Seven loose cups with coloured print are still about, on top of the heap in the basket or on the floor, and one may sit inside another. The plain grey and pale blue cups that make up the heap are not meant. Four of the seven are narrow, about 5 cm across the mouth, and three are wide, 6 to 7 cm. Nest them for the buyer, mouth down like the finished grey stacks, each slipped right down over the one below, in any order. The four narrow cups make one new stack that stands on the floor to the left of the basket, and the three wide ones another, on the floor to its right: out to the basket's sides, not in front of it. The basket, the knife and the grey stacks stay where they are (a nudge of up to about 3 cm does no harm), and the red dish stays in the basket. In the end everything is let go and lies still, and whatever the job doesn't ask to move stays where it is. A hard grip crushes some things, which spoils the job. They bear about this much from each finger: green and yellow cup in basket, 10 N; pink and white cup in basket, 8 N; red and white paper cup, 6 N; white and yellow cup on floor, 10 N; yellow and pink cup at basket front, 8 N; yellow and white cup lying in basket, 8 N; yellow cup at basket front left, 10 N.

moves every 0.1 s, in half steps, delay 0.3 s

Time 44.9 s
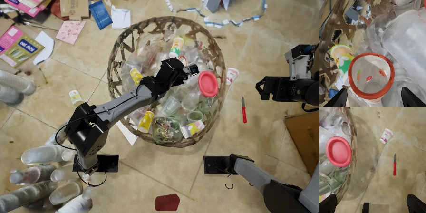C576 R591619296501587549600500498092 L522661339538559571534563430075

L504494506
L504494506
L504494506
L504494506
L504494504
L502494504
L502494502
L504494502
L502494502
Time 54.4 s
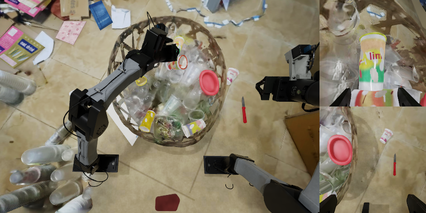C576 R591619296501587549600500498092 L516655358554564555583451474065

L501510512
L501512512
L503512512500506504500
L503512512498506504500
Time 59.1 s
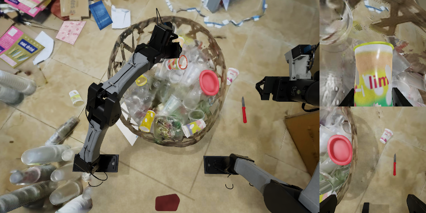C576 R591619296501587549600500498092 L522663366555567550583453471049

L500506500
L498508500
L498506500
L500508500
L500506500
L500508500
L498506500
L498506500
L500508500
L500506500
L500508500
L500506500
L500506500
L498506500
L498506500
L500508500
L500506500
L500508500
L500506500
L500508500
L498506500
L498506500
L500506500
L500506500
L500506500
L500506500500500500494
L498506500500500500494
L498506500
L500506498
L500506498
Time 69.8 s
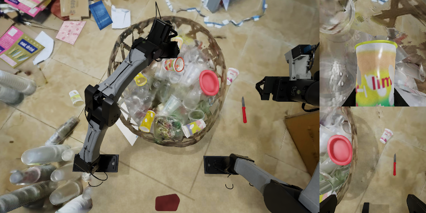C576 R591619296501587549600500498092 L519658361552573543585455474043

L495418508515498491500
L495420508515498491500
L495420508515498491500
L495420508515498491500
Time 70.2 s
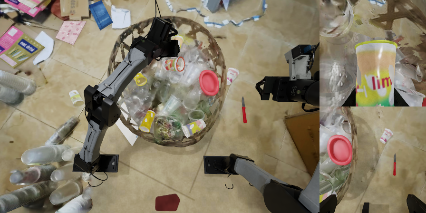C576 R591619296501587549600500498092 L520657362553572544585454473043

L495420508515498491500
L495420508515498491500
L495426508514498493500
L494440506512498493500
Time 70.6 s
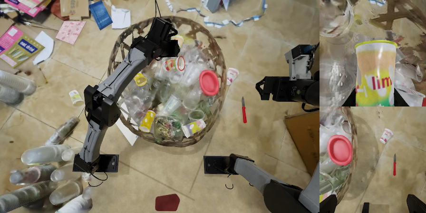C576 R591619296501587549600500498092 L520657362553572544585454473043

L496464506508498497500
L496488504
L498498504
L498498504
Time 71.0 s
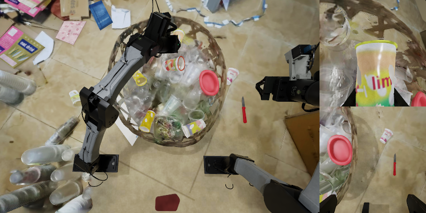C576 R591619296501587549600500498092 L519647362556567548583452471043

L498498504
L498500504
L498498504
L498500504
L498500504
L498500504
L498500504
R486504503502496500495 L484496507
R474510506502492502495 L473494512500496500500
R437524514502484502493 L435486521496494500500
R405536519502478504495 L405480525492492501500
R373544523500478504493 L373476523488488499500
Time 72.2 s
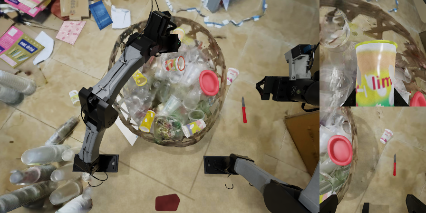C576 R590620297500587549600500500088 L518647363555567549583453471043

R363550526496484502495 L359472522488488497500
R358552528494488502500 L354476510486486495500
R360558532492494501500 L356480502481488493500
R362566534492496501500 L359490492477486490500
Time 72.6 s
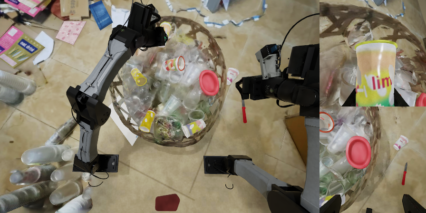C576 R568625302488586550598502519079 L498642369551569551585451481043

R362568532496496502500 L363494487477484488500
R364568530500494504500 L362498478475480482500
R364568528502490504500 L364502469470478478500
R362568528504490502500 L365514461464470468500
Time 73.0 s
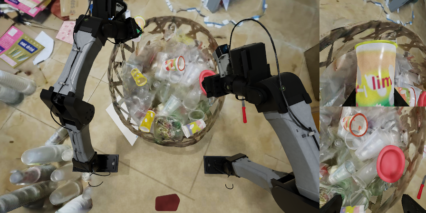C576 R542633308481586548595504531079 L470638370548572550584446497043

R359568526506488502500 L369524459457462461500
R357564526512490499500 L387548458449456455500
R357556526518492499500 L405564460444452450500
R360554528520496499500 L431588465438452448500
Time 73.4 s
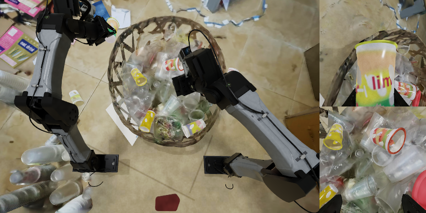C576 R515643314472582549591507542079 L443637366547574547576438521043

R364550536524498500500 L447604466434452446500
R398546539520502501500 L458632467430454449500
R431544539514504499500 L461668465424458451500
R462526535510506499500 L467696458421466457500
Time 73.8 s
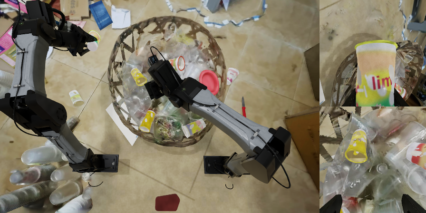C576 R490655318466578553587503550079 L426645361552574542552434554043

R476510528508506501500 L471704452423472463500
R485496517508504501500 L476696446428478469500
R487488513506504504500 L478688441430480471500
R489488511506504502500 L478688439428480473500
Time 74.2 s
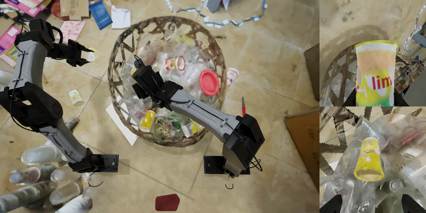C576 R482664322468576556587500550079 L417668355559576528527449582043

R489488509506504502500 L478688439426478475500
R489490509504504502500 L481680451436478480500
R488492507 L485670459447480484500
R488492507 L494644466461484489500
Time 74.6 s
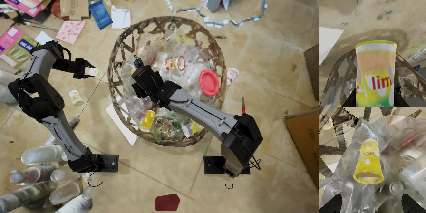C576 R482664322468575557587500550079 L412695346567574507513479597043

R490494507 L500624470469490492500
R490494507 L504590478480494495500
R490494507 L505568484486496497500
R490494507 L505550486488496497500
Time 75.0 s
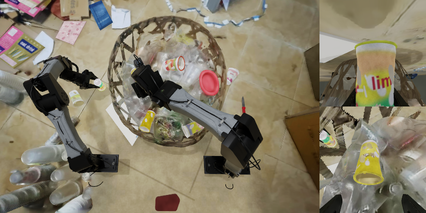C576 R482663323468575557587500549079 L409716341571571498505498600043

R490494507 L505544484486496497500
R492496505 L505544482486496497500
R494496502 L507544479486496497500
L507544479486496497500
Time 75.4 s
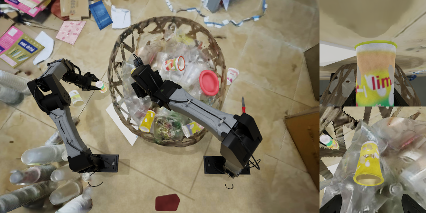C576 R481663323468575558587500549079 L409719342571571499504497600043

L508542477484498497500
L508542475484498495500
L508542477486498497500
L508542477486498497500
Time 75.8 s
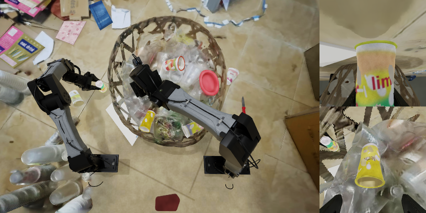C576 R480663324468574559588500548079 L409719342570571500504497600043

L508542475484498495500
L508542475484498495500
L508542475486498495500
L508542475486498495500
L508542475484498495500
L508542475484498495500
L508542475486498497500
L508544475486498497500
L508542475484498495500
L510542473484498495500
L508542475486498495500
L508542475484498495500
L508542475484498495500
L508542475486498497500
L508544475486498497500
L508542473484498495500
L508546473484498495500
L508550475485498493500
L506556476483498493500
L506560476485498493500
L506556476485498493500
L508554475487498493500
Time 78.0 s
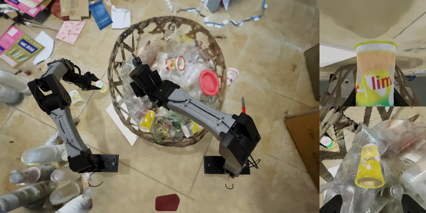C576 R480663324468574559588500548079 L409720343571571499504497600043

L509554479487498493500
L509554479487498493500
L509556479487498493500
L510556477489498493500
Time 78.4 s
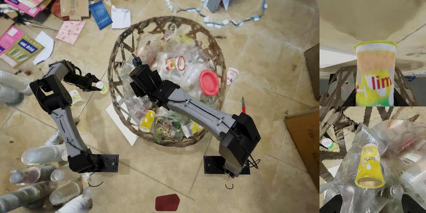C576 R480663324468574559588500548079 L408723342571570499503499600043

L510554477490498495500
L510554477489498493500
L512558473485498493500
L512558471485498493500
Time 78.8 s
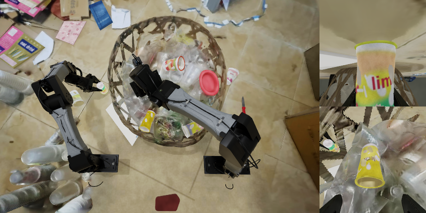C576 R480663324468574559588500548079 L408725343571571499503498600043

L512558475487498493500
L511554479489498493500
L510556477489498493500
L510560475488500495500
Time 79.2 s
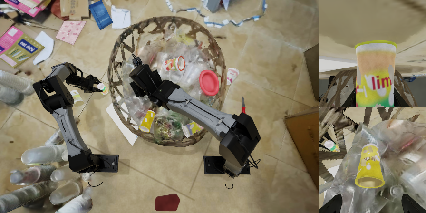C576 R480663324468574559588500548079 L408728342571570499503499600043

L500500500500500500500
L500500500
L502502496
L502502496
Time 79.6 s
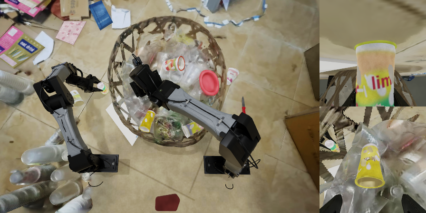C576 R480663324468574559588500548079 L408728343572570500502498600043

R498506502 L502502496
R494510504 L502504496
R494512504498500498500 L502504496
R492512507 L502504496
R490510507 L502502496
R492510507498500500500 L502504496
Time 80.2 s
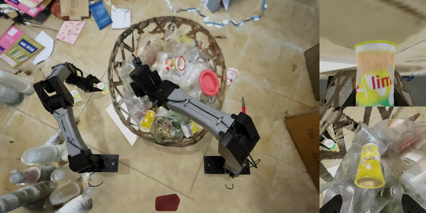C576 R480664324469575558588499548079 L408728343572570500502498600043

R492512507 L502502496
R493512509496500500500 L502504496
R494512506 L502504496
R495512508496500500500 L502502496
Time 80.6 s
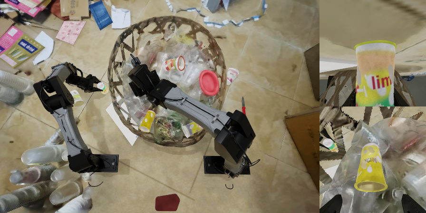C576 R479666325469575558588499548079 L408728343572570500502498600043

R495514508 L502504496
R495512508 L500504496
R497514510496500500500 L502502496
R495512510494500500500 L500504498
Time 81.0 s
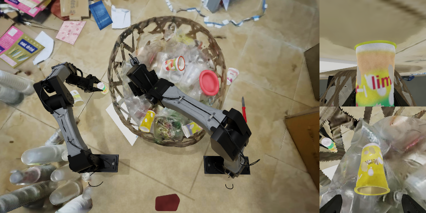C576 R477668326470576557588498548079 L408728343572570500502498600043

R497512510 L502502496
R497514510 L500504498
R497516510494500500500 L500504498
R497514510 L502504498
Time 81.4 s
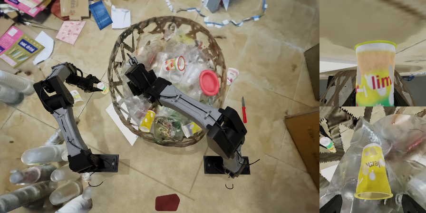C576 R476670327471577556588498548079 L408728343572570500502498600043

R497514512 L500504498
R497514512 L500504498
R497514510 L500504498
R499516512 L500504498
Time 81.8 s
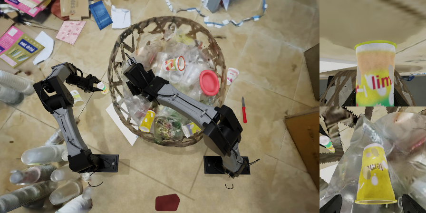C576 R475672328472578555587498548079 L408728343572570500502498600043

R499514514
R497512516 L500504498
R497512518498500504482
R497512518498500504482 L500504498
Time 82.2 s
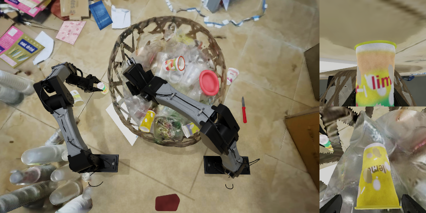C576 R474674328472579554587497549079 L408728343572570500502498600043

R499510518498500504492 L500504498
R499506514
R501502512 L500504498
R501500512
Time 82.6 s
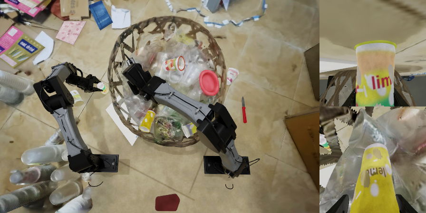C576 R474676330472579554587497548061 L408728343572570500502498600043

R501500510
R503500510 L500504498
R503500510 L500504498
R503500510
R503500510
R503500510
R503500510
R503500510
R503502508
R500502504
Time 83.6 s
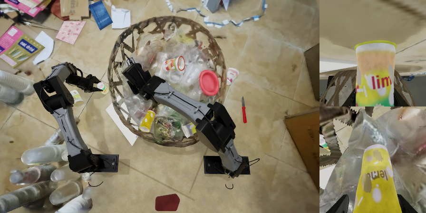C576 R473676330472579554588498548061 L408728343572570500502498600043

hold
hold
hold
hold
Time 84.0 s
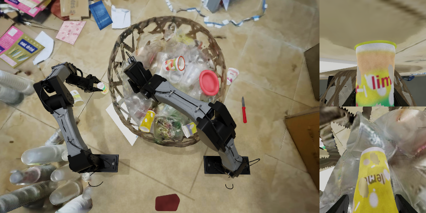C576 R474676331471579554588499548061 L408728343572570500502498600043

R500502500500498500493 L500502498500500500535
R500500500502498500493 L500502498500500500535
L502500500500500498517
R504504498
R504506498 L504498500
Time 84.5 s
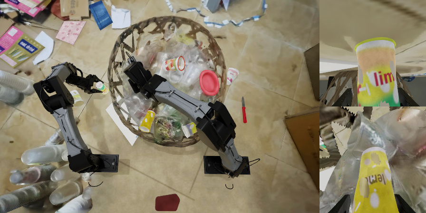C576 R473676331470579554588500548055 L408728343571571500503498600077

R506506496 L504498500
R506506496498500498495 L504500500
R506506496498500498495 L504500500
R506506496 L504500498
R506506496 L506500498
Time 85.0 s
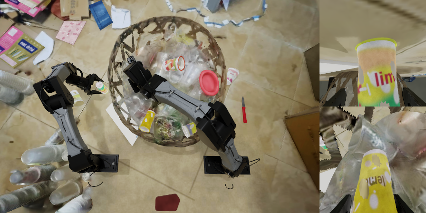C576 R473676332470578554587500548052 L407728343571571500503497600077

R506506496 L506500498
R504506496 L506500498
R506506496 L506500498
R506504496 L506500498
R506504496 L506500498
R504504498 L504500498
R504504496 L504500498
R504506496 L504500498
R506504498 L504500500
R504504496 L504500500
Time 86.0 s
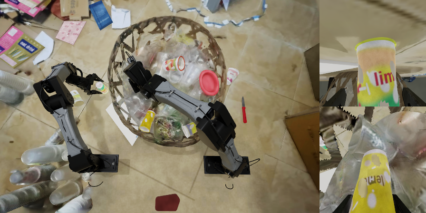C576 R473676332470578554587500548051 L407728343571571500503497600077

R504504496 L504500500
R504504496 L504500500
R504504498 L504500500
R506506498 L504500500
R504504498 L504500500
R504504498 L504500500
R504504498 L504500500
R504504498 L504500500
R504504498 L504500500
R504504496 L504500500
R504504498 L504500500
R504504498
R504504498
R504504498
R504504498
R504504498
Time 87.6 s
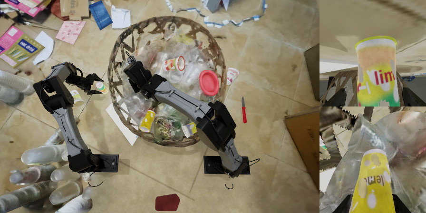C576 R473676332470578554587500548051 L408728343571570500503497600077

R502504496 L500504498
R502504496500500498505 L500504498
R502504496500500498505 L500504498
R502504498
R502502498
R502502498
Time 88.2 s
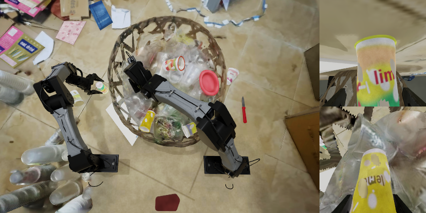C576 R473676332470579554587500548055 L408728343572570500503497600077

hold
R502502498500500500493
R502502498500500500493
hold
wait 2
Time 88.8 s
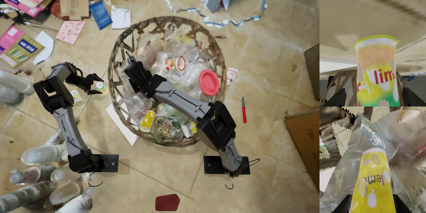C576 R473676332470579554587500548050 L408728343572570500503497600077

hold
hold
hold
hold
hold
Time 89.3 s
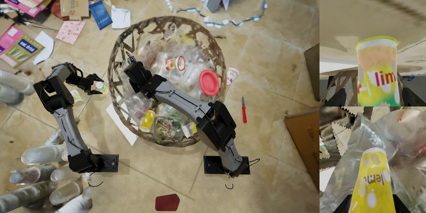C576 R473676332470579554587500548050 L408728343572570500503498600077

R502494498 L496496500
R502486496 L492490501
R504458494 L478474500
R503430492 L464460499
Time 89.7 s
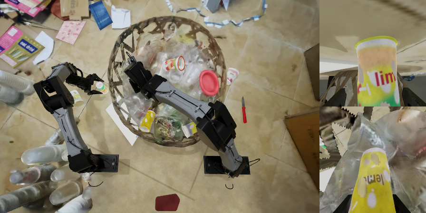C576 R473676332470579554587500548050 L408728343572570500503498600077

R499388492 L446446502
R494352498509500507500 L436438502
R485360509515500513500 L452462503506502506500
R479364515519500519500 L466482500504504506500
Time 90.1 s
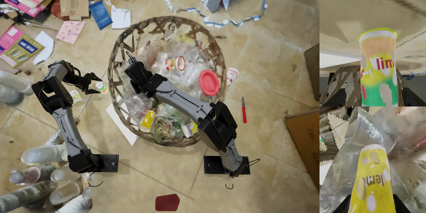C576 R478674328476584548587497549050 L403720343573568499501500600077

R487384511515500515500 L479492493500504504500
R491410509511500511500 L488496495500504504500
R487420511513500511500 L488500495500502506500
R487430509513500511500 L490502495
